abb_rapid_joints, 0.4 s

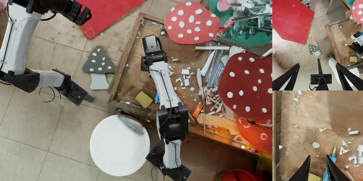R joints 47 129 106 -58 4 15, 330 31 58, 16 7 -98, 53 -85 3, 40. L joints 12 77 97 -84 7 11, 275 349 309, 44 -2 -90, -1 -100 2, 94. Camera 72 -66 1010, 12 9 -99, 60 -80 0
T_ROB_R: MoveAbsJ [47.4,129.1,106.2,-58.1,4.4,14.6], vmax, fine, tool0;
T_ROB_R: g_MoveTo 39.9;
T_ROB_L: MoveAbsJ [12.4,77.3,96.8,-84.2,7.0,11.0], vmax, fine, tool0;
T_ROB_L: g_MoveTo 94.4;

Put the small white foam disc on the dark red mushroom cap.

T_ROB_R: MoveAbsJ [47.6,132.7,108.2,-56.8,3.9,15.8], vmax, fine, tool0;
T_ROB_R: g_MoveTo 40.8;
T_ROB_L: g_MoveTo 94.6;
